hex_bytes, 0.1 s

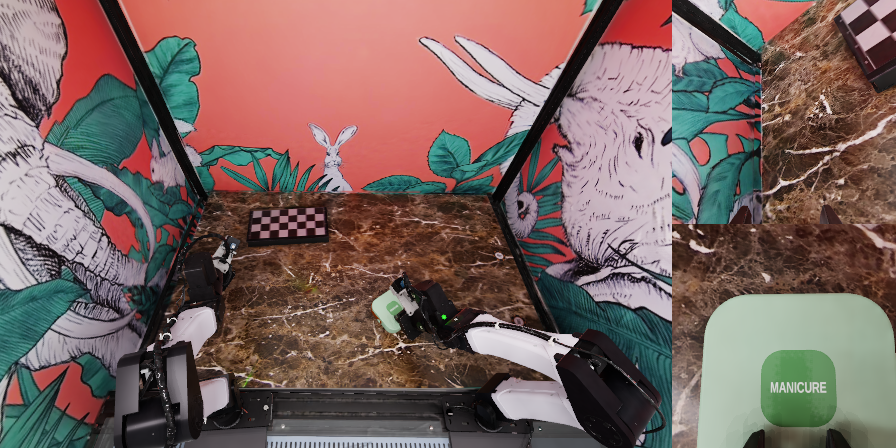R 189 838 354, -33 82 46, 82 0 58, 29. L -337 742 477, -27 44 86, 76 64 -8, 34. Camera 880, 0 78 63, 100 -1 0

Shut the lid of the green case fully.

800800800800800800AAC800800800800800800A08
